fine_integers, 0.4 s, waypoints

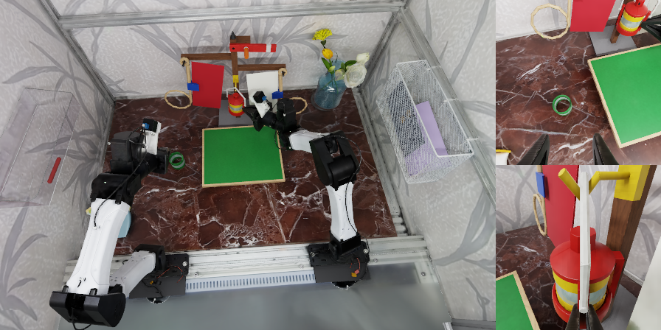R 532 -26 150, 60 79 -15, 80 -60 0, 8. L 298 242 272, 74 -20 -64, -26 -96 0, 39. Camera -135 4 987, 45 -2 -89, -7 -100 -1
53166,-2551,14980,-18076,-9019,-15642,780,29793,24162,27230,27258,-3698,12736,3924

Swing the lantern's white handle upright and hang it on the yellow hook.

53032,-2617,14262,-18217,-9027,-15540,3952,29789,24162,27235,27249,-3698,12755,3964
